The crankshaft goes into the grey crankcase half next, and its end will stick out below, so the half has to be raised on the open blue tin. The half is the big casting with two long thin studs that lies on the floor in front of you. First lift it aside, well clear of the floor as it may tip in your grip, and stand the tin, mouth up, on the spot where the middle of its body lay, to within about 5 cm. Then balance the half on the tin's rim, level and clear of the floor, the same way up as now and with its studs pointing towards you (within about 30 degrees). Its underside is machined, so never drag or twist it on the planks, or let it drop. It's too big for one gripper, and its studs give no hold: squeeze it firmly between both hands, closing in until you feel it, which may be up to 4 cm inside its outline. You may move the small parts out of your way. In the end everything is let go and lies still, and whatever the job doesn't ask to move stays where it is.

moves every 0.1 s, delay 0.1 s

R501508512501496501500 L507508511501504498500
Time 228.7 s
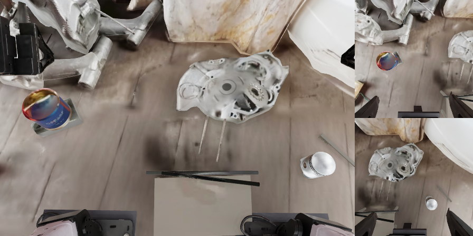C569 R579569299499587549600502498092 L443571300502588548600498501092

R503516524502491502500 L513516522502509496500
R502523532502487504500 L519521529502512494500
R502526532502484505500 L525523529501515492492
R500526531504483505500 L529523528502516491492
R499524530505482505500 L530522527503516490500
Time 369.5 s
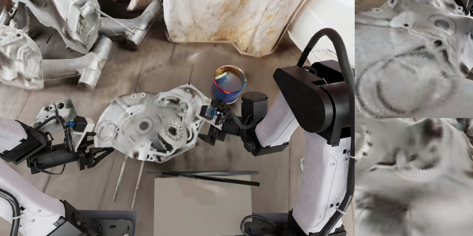C569 R519664312419548535529480593092 L453664292581544537554467422055

hold
hold
hold
hold
R499500498 L501500502
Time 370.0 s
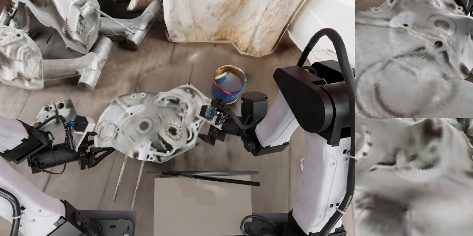C569 R519664312419547535529480593092 L453664292582545537554466423055

R497500498 L503499502
R496500497 L504499503
R496500498 L504498503
R498500498 L502497503
L501497502
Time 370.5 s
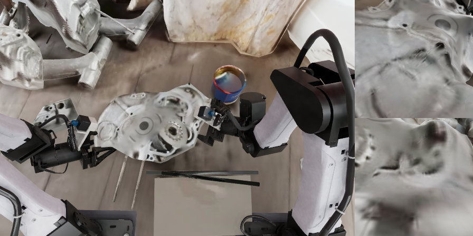C569 R518664312420547536529480593092 L454665293582545537554466423056

L501496502
L501496501
L501496501
L501497501
L501497501
L501496501
L501496501
L501496501
L501496501
L501496501
L501497501
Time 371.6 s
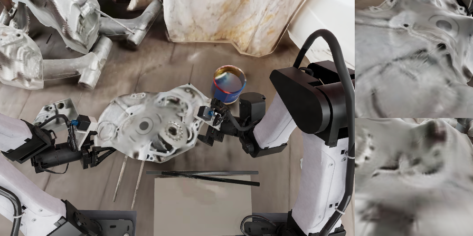C569 R518664312420548536530480593092 L455665293581545537554466423056

L500497501
L500497501
L500497502
L500497502
L500497501
L500497502
L500497502
L500497502
L500497501
L500497502
L500497502
L500497502
L500497502
L500497502
R498498500501499501500 L502496501
R497496501 L503496501501500498500
R497496501 L503496501
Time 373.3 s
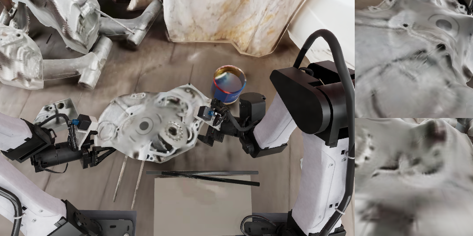C569 R518664312420548536530480593092 L455664293581546536554466423056

R497496501 L503497501
R497496501 L503497501
R497496501 L503497501
R498497501 L503497501
R498497501 L503497501
R498497501 L503497501
R498497501 L503497501
R498497501 L503497501
R498497501 L502497501
R498497501 L502497501
R498497501 L502497501
R498497501 L502497501
R498497501 L502497501
R498497501 L502497501
R498497501 L502497501
R498497501 L502497501
R498498501 L502497501
R498498501 L502497501
R498498501 L502497501
R498497501 L502497501
R497496501 L502497501
R498496501 L502497501
R498496501 L502497501
R498497501 L502497501
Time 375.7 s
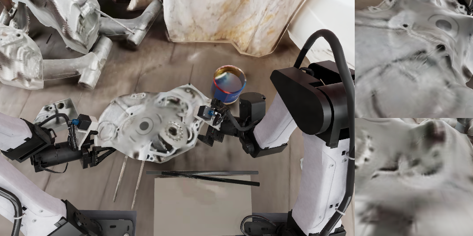C569 R518664312420548536530481593092 L455664293581546536554466423056

R498497501 L502497501
R498497501 L502497501
R498497501 L502497501
R498498501 L502497501
R499498501 L502497501
R499498501 L502497501
L502497501
L502497501
L502497501
L502497501
L502497501
L502497501
L502497501
L502497501
L502497501
R495499497500498502500 L505501499498499497500
R491499494499497503500 L507504498495498495500
R487501489498494503500 L510501496495498494500
R484502484496493504500 L513500495496499494500
R484502484496493504500 L513500494497500495500
R481501482496491505500 L515499494497500494500
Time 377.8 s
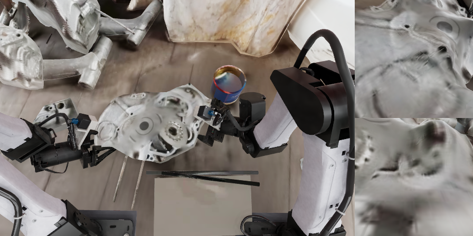C569 R518664312420548536530480593092 L455664293581545537554464424056

R478499479497489506500 L516497495498500494500
R476498477496488506500 L516497496498500493500
R476498477496488507500 L516497495497501493500
R474497476496487507500 L517496495498501493500
R472496474496486508500 L519495495498501492500
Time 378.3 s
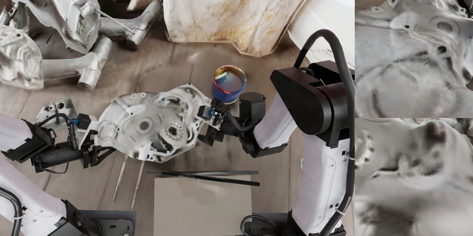C569 R518664312420548536530480593093 L455664293581545537555465424056

R470494472496485508500 L520494495498501491500
R469494470496484509500 L521493495498501491500
R469494470496484509500 L521493495498501491500
R469494470496484509500 L521493495498501491500
R469494470496484509500 L521493495498501491500
R469494470496483509500 L521493495498501491500
R469494470496483509500 L521493494498501491500
R469494470496483509500 L521493494498501491500
R469494470496483509500 L521493494498501491500
R469494470496483509500 L521493494498501491500
R467486467498480511500 L521486496498499487500
R466478464500477513500 L522480497498497484500
R463474465501476514500 L522478499499496482500
R460470466502475515500 L523476501500496481500
R459469466503474515500 L523475502501496481500
R461468463501474516500 L521473503503495481500
R461467461501473517500 L520470504504494480500
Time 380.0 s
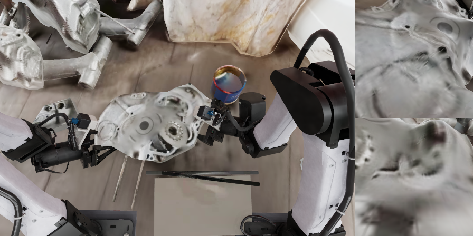C569 R518664312420548536530480593093 L455664293581545537555464425057

R462467459500473517500 L519468505505494480500
R462465460500473517500 L519467505505493480500
R462463462501473518500 L518466506506493480500
R462462463501473518500 L518466506507493480500
R463462462501473518500 L517467505507493480500
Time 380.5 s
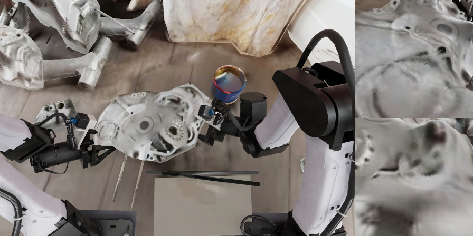C569 R518662311420548536531481593093 L455662293582543538555462425057

R463464461501473518500 L517469504506494481500
R462465462502473518500 L517471504506494482500
R462468462501474517500 L517474505506495484500
R462468462502474517500 L517476505506496485500
R462468462502474517500 L517476504505496485500
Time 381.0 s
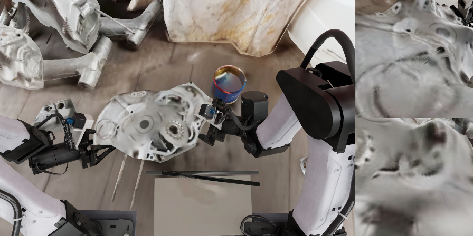C569 R518661311420547536531481593093 L455660293583539540555461426057

R462469462501473517500 L516477504505496485500
R462469462501473516500 L516477504504496485500
R462469462501473516500 L516477504504496485500
R461468463501473517500 L516478504505496486500
R461468463502473517500 L516478504505496486500
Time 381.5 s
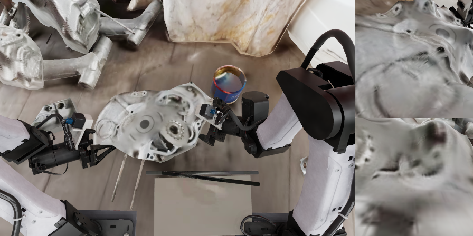C569 R518661311420547536531482593093 L455660293583539541555461426057

R461469463502473517500 L516478504505496486500
R464468465502476515500 L517476508503497485500
R467468468502478514500 L517473512501498484500
R468464468502479514500 L519469514501499484500
R469461469503479514500 L522466513502499484500
R470458469503479514500 L523463512502499484500
R471457469503479514500 L524461512502499484500
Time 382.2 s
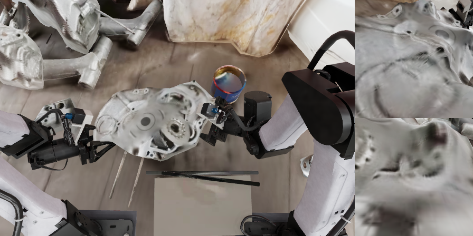C569 R520658311421548539534482592093 L456656295584538538552460425057

R472455470504480513500 L524459513502500484500
R473453472504481513500 L525458514502501485500
R473452472505481513500 L525457514503501485500
R473452472506481514500 L526457514504502486500
R473453471506481514500 L526459513503503486500
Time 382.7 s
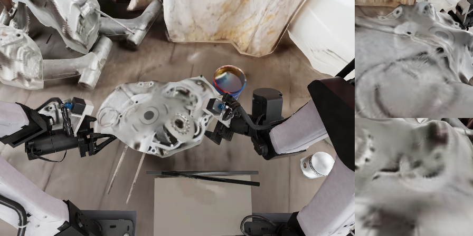C569 R524650310424548543539481590093 L459648298587536534548460422057

R473454471506481514500 L527460512502503486500
R474454471506481513500 L528460512503504487500
R475453472506482513500 L529460512503505488500
R475453474506482513500 L530459513503505488500
R475454476506482513500 L531458514503505488500
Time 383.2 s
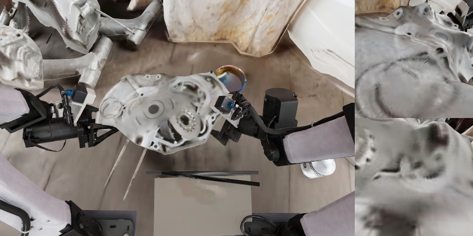C569 R528642309427548549545481587093 L463640301589535528542459419057

R472449483509480514500 L530459515503504487500
R470444490512479514500 L530459515504504487500
R468445490512478514500 L530459516504503486500
R467445489511476515500 L530459516504503486500
R466444491512475515500 L530460517503503486500
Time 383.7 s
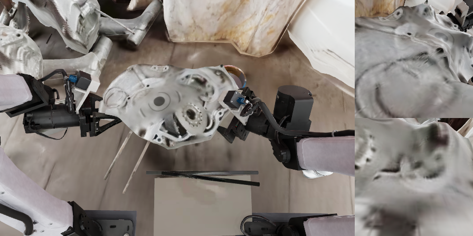C569 R532636309429547553550480584093 L467633305591535523537459417057

R465444492513475515500 L530460518503503485500
R465443494514474514500 L531463519501503484500
R465442496514474514500 L532465520499503483500
R465450498512473514500 L534466522501503483500
R464458498510473514500 L535466524502503483500
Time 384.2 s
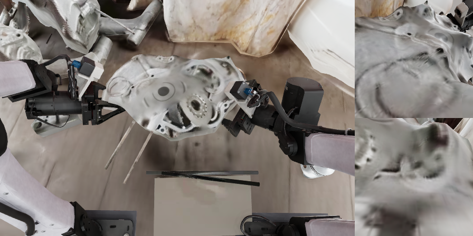C569 R535631313430546555552480583093 L469628311591535521535458416057

R465461499510472514500 L537468523502504482500
R464464498509471514500 L537469521501504482500
R462466493509471514500 L535472515501504482500
R460467489509471515500 L536473510500505481500
R459467486509470515500 L538473507500505480500
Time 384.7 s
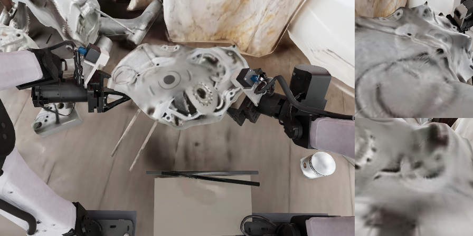C569 R538630319430545555552479583093 L472627317592534520534458416057

R459467486509470515500 L539474506501506480500
R458466486510470516500 L540473503501506479500
R457467485509470516500 L540472501502506480500
R458468485509470516500 L541470501503507480500
R457468483509470516500 L540469497502508480500
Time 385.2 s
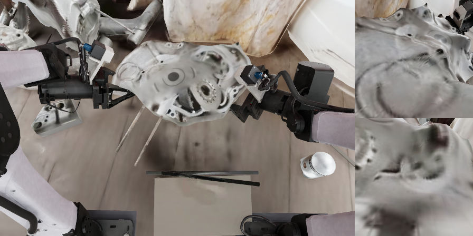C569 R540631322430545555552478583093 L475627320592533521534458416057

R455467481508470516500 L537468495502508481500
R454466481508470516500 L537468495503508481500
R453466481509471516500 L536468496504508481500
R453466481509471516500 L535468495504508481500
R452466480509471516500 L535468495504508481500
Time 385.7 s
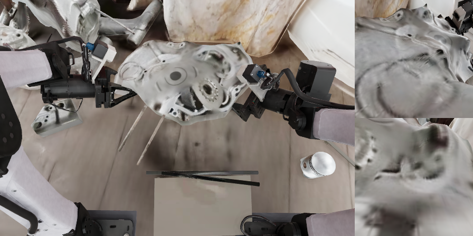C569 R541631322429545555551479583093 L476627320592533520534457416057

R452466479508471515500 L535468495504508481500
R452466479508471516500 L535468495504508481500
R452466480509471516500 L535468495504508481500
R455467482508472515500 L538470495502508480500
R458467485507473515500 L541471496501509479500
R461467487507473515500 L545471496500510478500
R462468487507472515500 L547471496499510478500
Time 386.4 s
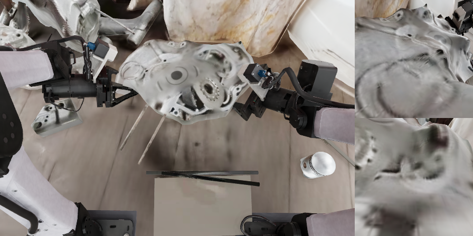C569 R542631323430545555551479583093 L477627321592533520534456417057

R465468489508472515500 L551471496499511477500
R465468488508471516500 L553472493497512477500
R465469487507471517500 L552469490497513478500
R465469488508472517500 L551466488499514479500
R464469488508472518500 L549465486500514479500
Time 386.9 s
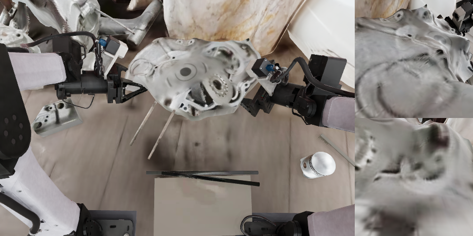C569 R549632326431548554551480583093 L483629324593532520533455417057

R463469488509472518500 L549465485501515480500
R463469488509473518500 L548465483501516480500
R463469488509473519500 L547464483502516480500
R463469489509473519500 L548467481502517481500
R463470489509474520500 L549468480500517481500
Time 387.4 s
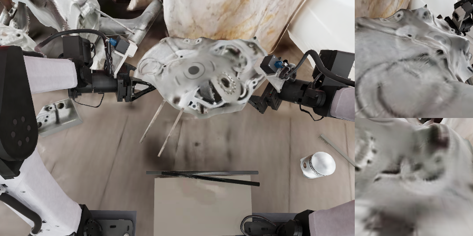C569 R554632328430549552550480585093 L488630326593531520533454418057

R464470489509474520500 L550470479501517482500
R464471489509475520500 L551472478500518483500
R464472490509475521500 L551473476498519484500
R464472491509475521500 L551473476500519485500
R464471493509476521500 L552474476500519485500
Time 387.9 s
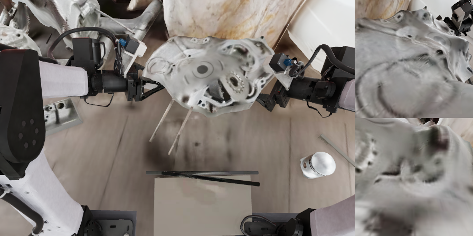C569 R560633330430549551548480585093 L494631327593530522534455418057

R464472493510476522500 L551475476501519485500
R463473493509477522500 L551476476501519486500
R463474493508477522500 L551478475500519487500
R463474494508478522500 L551479475501519487500
R463474497510479523500 L552478477502519488500
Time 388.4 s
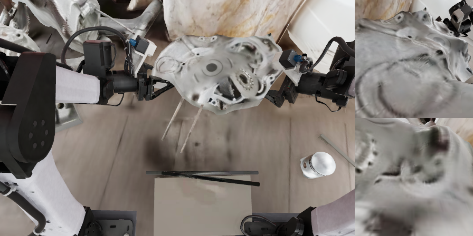C569 R566634333428549549545479587093 L501632329593528525536455418058

R463474497509480523500 L551478477503519489500
R462475497508480523500 L552478477503518489500
R462474499509481523500 L552478477503518489500
R460475499509481523500 L550478477504518490500
R457475496507482523500 L547478476503519491500
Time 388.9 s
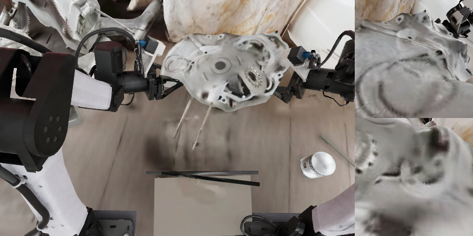C569 R571635337427549548543479588093 L506633331592526528538455419058

R455475496507483523500 L545477476504519491500
R454474497508483523500 L545474478506520491500
R454474498508483523500 L546473479507520491500
R453474496507484523500 L545472478507520491500
R454473497507484523500 L546471478508521490500
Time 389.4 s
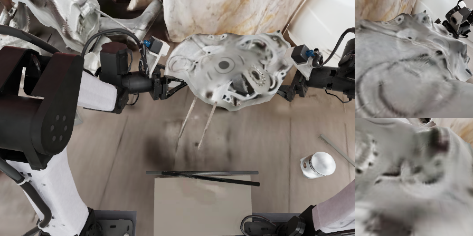C569 R573636338426549546542479588093 L508634331592527529539455420058

R455473498506485523500 L547470479509521490500
R454474498506485524500 L546470478509521490500
R452475495506485524500 L544470477509522491500
R450475494505486524500 L543469477508522491500
R450474494505486524500 L542468477509522491500
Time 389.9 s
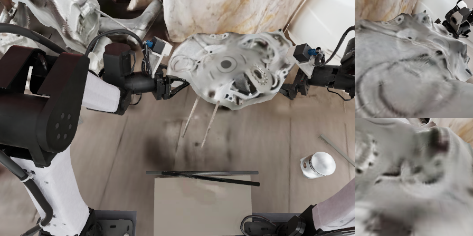C569 R574636339426548546541478589093 L510634332592526530539455420058

R450474494505486524500 L542468477509522491500
R450474494505486524500 L542468477509522491500
R450474494505486524500 L542468477509522491500
R450474494505486524500 L542468477509522491500
R450474494505486524500 L542468477509522491500
R447480493503486522500 L543465477511524489500
R444485491502485520500 L544461478513527488500
R445487492502485520500 L544465479513527488500
R445488492502485519500 L543467479513528488500
R445489492503485519500 L543469479513528487500
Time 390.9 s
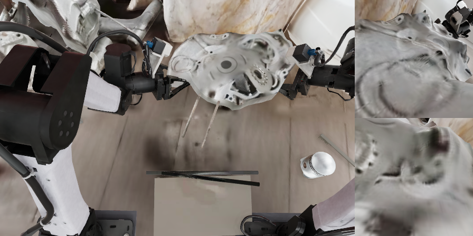C569 R575637339427550546541478589093 L510636332592525529538454420058

R444489492503484520500 L543469479514528487500
R443490490502484520500 L542469479514528488500
R443492489502484521500 L542469479514528489500
R442489489502485523500 L542465480515527489500
R441487488502485524500 L542463481516526489500
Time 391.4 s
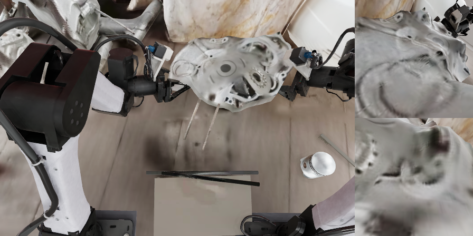C569 R576640340428552546539475589093 L511640332593524527535452420058

R439491485499485525500 L541467479515524490500
R439496482496486524500 L541473477513523491500
R442500482496486523500 L539477478511522491500
R444501483496487521500 L537478479511521491500
R445503483495487520500 L536479479510521492500
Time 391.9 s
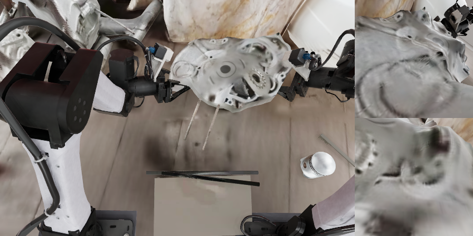C569 R576641340428552547539474588093 L511641332593524527535452420058

R446505483495488519500 L535480479509520493500
R448508483494488519500 L534482480508519493500
R449510482493488518500 L533484480508519493500
R450513482492489517500 L532486481507518494500
R452515482492489516500 L531488481506517494500
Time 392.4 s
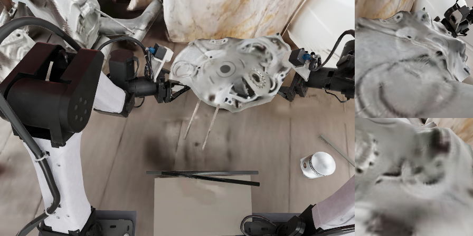C569 R576641340428551547539474588093 L511642332593523527535452420058

R452515482492489516500 L531487481507517494500
R452515482492489516500 L531487481507518494500
R452514482492490516500 L531487481507518494500
R452514482492490516500 L531486481507518494500
R452514482492489516500 L531486482507518494500
R452514482492489516500 L532486481507518494500
R452514482492490516500 L531486482507517494500
R452514482492490516500 L531486482507517494500
R452514482492489516500 L531486481507517494500
R463514485492492512500 L526486488506514495500
R475514489493494508500 L520485494505510496500
R482518490492496506500 L514489497504507497500
R490522491492498503500 L508493500503504498500
R498523492492500501500 L502495505503501499500
R506523493492502499500 L496497510503498500500
